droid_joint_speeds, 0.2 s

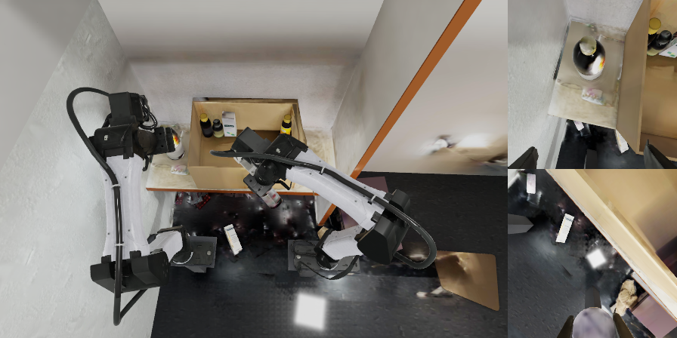R joints 54 80 76 -73 4 5, 170 -12 557, 19 16 -97, 75 -66 4, 26. L joints 12 63 78 -72 0 0, 245 281 640, 53 12 -84, 21 -98 0, 76. Camera -154 -14 1269, 46 3 -89, 4 -100 -1

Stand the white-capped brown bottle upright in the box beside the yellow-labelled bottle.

[-0.14, 0.11, 0.76, -0.22, 0.35, 0.65, 1.00, 0.00, 0.00, 0.00, 0.00, 0.00, 0.00, 0.17]
